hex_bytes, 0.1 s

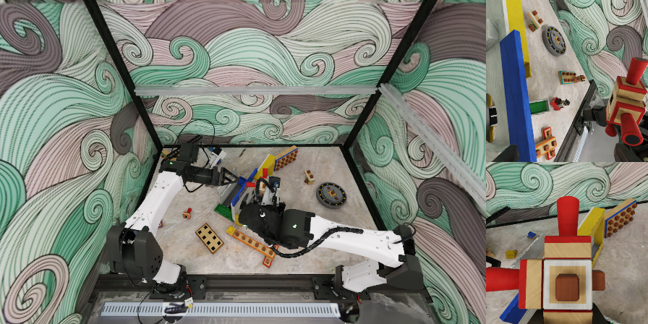R 65 590 353, -6 40 91, 98 18 -1, 30. L -47 600 419, 91 41 9, 40 -80 -45, 74. Camera 876, -1 76 65, 100 1 0

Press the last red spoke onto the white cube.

800800800800800800FFF7C77677F98B779D7A4361
